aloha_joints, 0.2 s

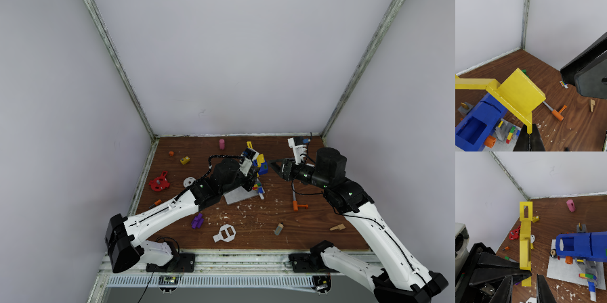R joints 25 57 69 -32 -22 29, 261 -106 373, 62 71 -33, 48 -68 -56, 25. L joints -54 77 69 -10 -2 -8, 266 -51 324, 58 -75 -32, -76 -64 12, 4. Camera -130 49 910, 64 2 -77, 0 -100 -2
[-0.941, 1.353, 1.197, -0.171, -0.036, -0.146, 0.04, 0.442, 0.995, 1.203, -0.550, -0.377, 0.497, 0.27]

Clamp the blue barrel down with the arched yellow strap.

[-0.941, 1.353, 1.197, -0.171, -0.036, -0.146, 0.00, 0.485, 1.019, 1.205, -0.531, -0.320, 0.489, 0.26]
